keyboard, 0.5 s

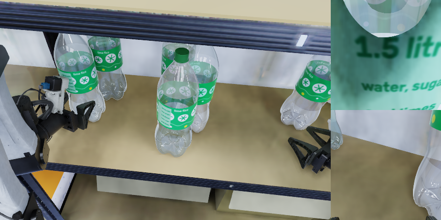R 389 489 392, -50 11 86, 86 -1 50, 76. L -230 469 489, 41 13 90, 91 -1 -41, 85. Camera 549, 3 72 70, 100 -3 0

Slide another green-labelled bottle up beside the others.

R> d50 w25 i1 e5 j1 L> d18 r1 s5 e4 x7
